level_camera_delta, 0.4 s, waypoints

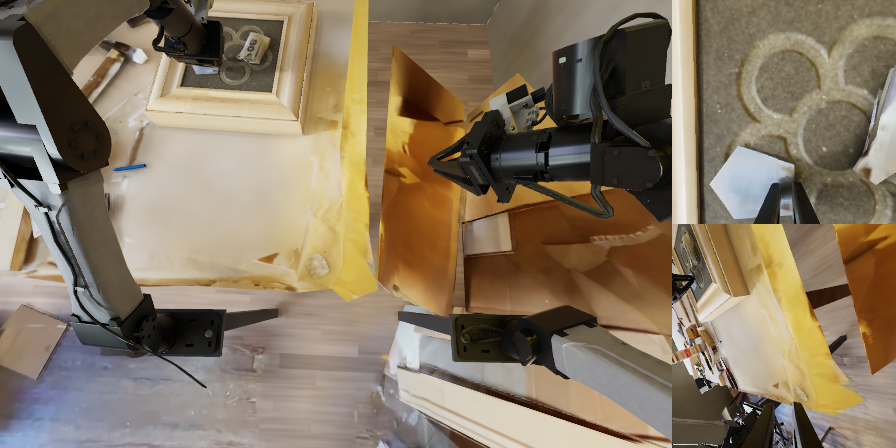R 150 384 194, -57 76 31, 65 65 -38, 15. L -264 499 494, 0 94 35, 100 2 -6, 10. Camera 564, -1 97 26, 100 1 0

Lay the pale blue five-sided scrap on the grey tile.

R500500500500500500499 L514491499503502497515
